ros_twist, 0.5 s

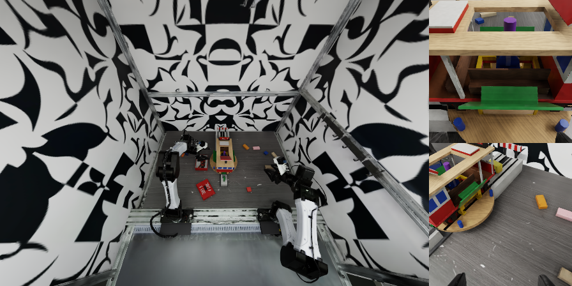R 214 -260 241, 75 47 -46, 53 -85 0, 54. L 388 116 141, -1 -94 -35, -100 1 -1, 83. Camera -116 79 904, 62 -1 -78, -1 -100 1

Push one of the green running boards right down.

right_twist: {linear: {x: 0.000, y: 0.000, z: 0.000}, angular: {x: 0.00, y: 0.00, z: 0.00}}
right_gripper: {position: 0.055}
left_twist: {linear: {x: -0.013, y: -0.036, z: -0.013}, angular: {x: 0.00, y: 0.01, z: -0.03}}
left_gripper: {position: 0.083}
